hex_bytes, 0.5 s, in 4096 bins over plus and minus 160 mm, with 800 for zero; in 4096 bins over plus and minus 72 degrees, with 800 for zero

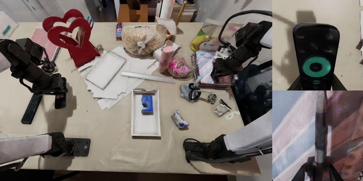R 403 496 289, 0 100 -1, 100 0 -7, 36. L -355 470 189, 1 100 -5, 97 0 25, 44. Camera 550, -1 92 38, 100 1 0

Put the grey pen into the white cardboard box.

8018048027FF8018019CFB26D5C80B8097F7B61AC4
